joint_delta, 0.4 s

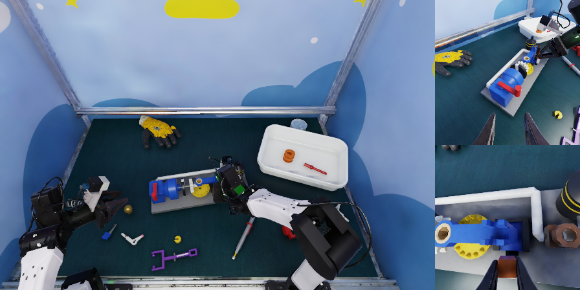R joints 38 93 49 -6 7 29, 336 -73 71, 59 30 -75, 18 -95 -24, 18. L joints 18 42 32 -32 56 36, 233 235 198, 65 -66 -38, -71 -70 -1, 32. Camera -125 -58 883, 64 -1 -77, -1 -100 0

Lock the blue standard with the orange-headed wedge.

R498501499501505504482 L500500500499500500501
